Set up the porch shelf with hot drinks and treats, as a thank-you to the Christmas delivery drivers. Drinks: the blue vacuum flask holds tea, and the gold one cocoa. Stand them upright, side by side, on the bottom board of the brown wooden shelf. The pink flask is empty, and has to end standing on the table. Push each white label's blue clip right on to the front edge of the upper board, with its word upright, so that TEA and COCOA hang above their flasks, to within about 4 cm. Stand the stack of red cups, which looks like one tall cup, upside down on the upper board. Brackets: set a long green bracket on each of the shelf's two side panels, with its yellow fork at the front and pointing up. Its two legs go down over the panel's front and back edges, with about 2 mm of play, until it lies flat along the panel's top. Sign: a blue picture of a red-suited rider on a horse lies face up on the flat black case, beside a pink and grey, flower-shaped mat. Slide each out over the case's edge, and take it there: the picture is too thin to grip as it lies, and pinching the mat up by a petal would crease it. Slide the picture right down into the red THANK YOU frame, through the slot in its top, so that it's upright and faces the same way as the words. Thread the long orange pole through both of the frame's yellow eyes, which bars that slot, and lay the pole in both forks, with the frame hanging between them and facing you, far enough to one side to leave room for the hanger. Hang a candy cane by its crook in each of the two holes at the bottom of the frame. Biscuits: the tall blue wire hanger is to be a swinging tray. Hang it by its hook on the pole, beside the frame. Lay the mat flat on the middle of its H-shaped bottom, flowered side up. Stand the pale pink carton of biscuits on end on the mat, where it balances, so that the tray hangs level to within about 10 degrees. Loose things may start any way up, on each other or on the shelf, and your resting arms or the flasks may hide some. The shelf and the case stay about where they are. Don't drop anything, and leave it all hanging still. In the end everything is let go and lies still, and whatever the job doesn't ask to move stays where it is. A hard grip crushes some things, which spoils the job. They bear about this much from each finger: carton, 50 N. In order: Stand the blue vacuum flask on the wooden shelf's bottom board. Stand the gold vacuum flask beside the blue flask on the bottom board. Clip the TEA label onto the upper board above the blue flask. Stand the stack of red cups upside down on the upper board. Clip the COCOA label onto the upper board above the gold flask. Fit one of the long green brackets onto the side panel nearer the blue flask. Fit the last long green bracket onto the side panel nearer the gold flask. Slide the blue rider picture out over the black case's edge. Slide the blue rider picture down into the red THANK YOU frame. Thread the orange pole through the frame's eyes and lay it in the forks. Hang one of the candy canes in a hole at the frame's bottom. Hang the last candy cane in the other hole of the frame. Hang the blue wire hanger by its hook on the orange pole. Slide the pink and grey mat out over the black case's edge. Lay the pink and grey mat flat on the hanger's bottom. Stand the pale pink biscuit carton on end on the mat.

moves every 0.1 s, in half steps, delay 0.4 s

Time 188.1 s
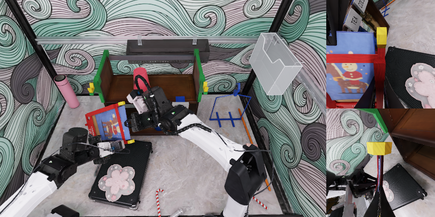C549 R462648360418554518552558563002 L451667349554557563524561424017

R488512508
R488512505
R491510505
R496506505
R499504504
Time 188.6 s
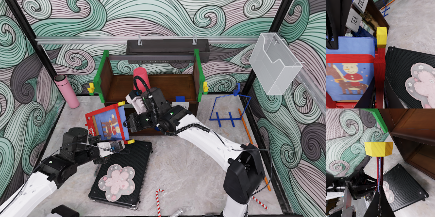C549 R461648360418554518552558562002 L451667349554557563524561424017

hold
hold
hold
R502502501498500499514
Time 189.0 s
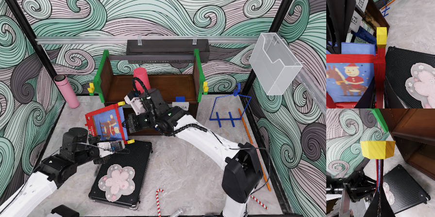C549 R459650360418554518552558563002 L450667349553557563524561425017

R502502501498500499513
R500502500498500499510
R497496495
R498496493
R498496493
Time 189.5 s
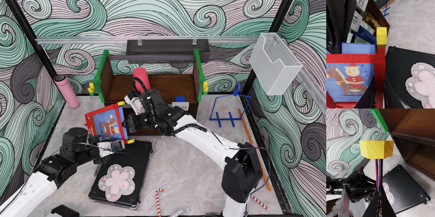C549 R459650361418554519552558563009 L450667349553557563524561425017

R497496495
R497496495
R498496496
R498496496
R498496496
R498496496
R498496496
R497496497
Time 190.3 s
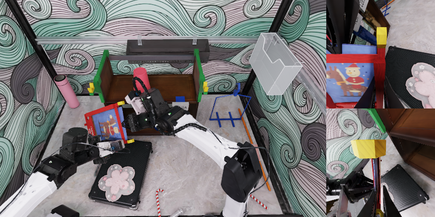C549 R460650361418554519553558562014 L450667349553557563524562425017

R497496497
R497496497
R497496497
R497496497
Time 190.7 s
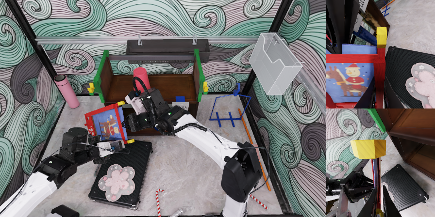C549 R460650361418555519553558562014 L450667349553556563524561425017

R497496497
R497498497
R509494492500496500500 L500498503503496500490
R519490487498496499500 L500494503507490501490
R553484477496496492500 L497482510517470496490
R584476469496498486500 L490466515526454493490
R625462464502504478500 L494454513530450489490
R653458464510514469500 L490450515530448486490
R680468466515520460500 L484460516524448484490
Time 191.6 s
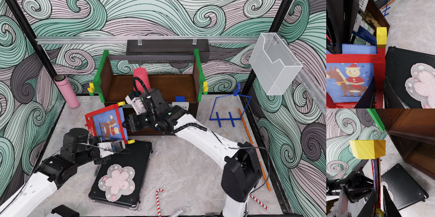C549 R461651361419556518554558561014 L451668349552557564525562425017

R693488463519524453500 L480474512517450486490
R697514459518524447506 L478480510513450485490
R698534454514522443506 L479482509513450485490
R699546459510522441505 L481482510514450483490
